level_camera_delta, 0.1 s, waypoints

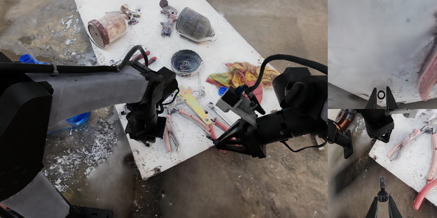R 115 446 139, -77 64 -5, 39 53 75, 14. L -74 547 178, -4 97 -22, 99 0 -15, 12. Camera 562, -4 88 46, 100 5 0

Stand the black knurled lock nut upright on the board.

R499500500500500500486 L498505496498500502512
